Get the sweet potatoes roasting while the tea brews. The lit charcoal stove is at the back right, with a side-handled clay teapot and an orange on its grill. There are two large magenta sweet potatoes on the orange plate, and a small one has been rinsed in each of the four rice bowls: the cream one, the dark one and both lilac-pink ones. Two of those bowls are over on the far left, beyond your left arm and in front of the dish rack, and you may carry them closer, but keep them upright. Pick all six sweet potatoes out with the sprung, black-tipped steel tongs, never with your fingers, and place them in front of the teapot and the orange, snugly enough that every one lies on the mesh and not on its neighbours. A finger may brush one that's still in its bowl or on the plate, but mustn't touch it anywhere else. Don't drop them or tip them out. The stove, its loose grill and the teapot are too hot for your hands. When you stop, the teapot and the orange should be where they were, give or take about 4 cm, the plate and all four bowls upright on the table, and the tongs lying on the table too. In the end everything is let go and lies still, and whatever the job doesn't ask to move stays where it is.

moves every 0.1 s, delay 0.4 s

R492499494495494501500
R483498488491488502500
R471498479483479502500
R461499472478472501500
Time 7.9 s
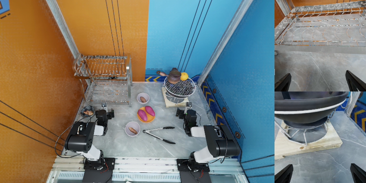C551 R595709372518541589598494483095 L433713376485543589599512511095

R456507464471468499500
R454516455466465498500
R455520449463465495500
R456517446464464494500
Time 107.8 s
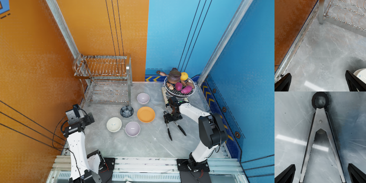C551 R566721350497600505596501529091 L407685339474576559592500540094

R503451493497500499500
R503433493497500499500
R502431495500500500500
R502438496501500500500
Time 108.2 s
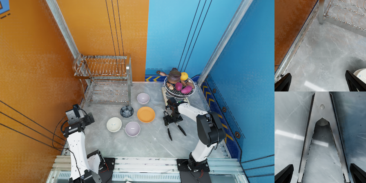C551 R567723346500600496596501529094 L407685339474576559592500540094

R503462492
R504480492
R503490492
R502491495
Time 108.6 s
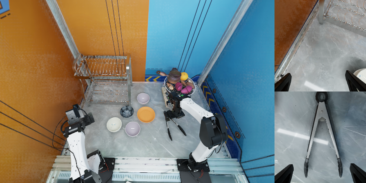C551 R566706348500600497596501529094 L407685339474576559592500540094

R501491498
R501491500
R500492501503500501500
R500493502503500501500
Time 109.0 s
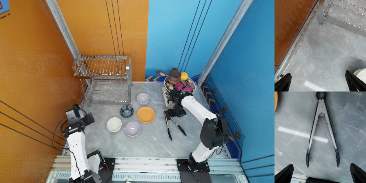C551 R566701347501600494596501529094 L407685339474576559592500540094

R500495502
R500498501
hold
hold
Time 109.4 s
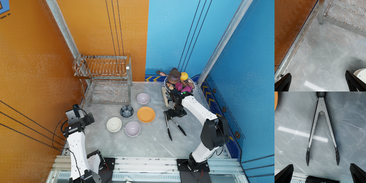C551 R567700346501600494596501529094 L407685339474576559592500540094

hold
hold
hold
hold
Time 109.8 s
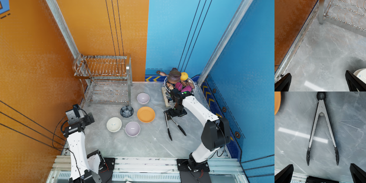C551 R566699346501600496596501529094 L407685339474576559592500540094

hold
hold
hold
hold
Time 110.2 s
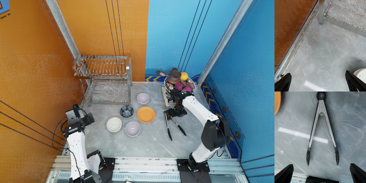C551 R566699346501600496596501529094 L407685339474576559592500540094

hold
hold
hold
hold
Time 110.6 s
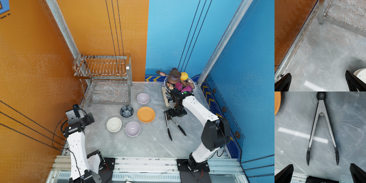C551 R566699346501600496596501529094 L407685339474576559592500540094

done
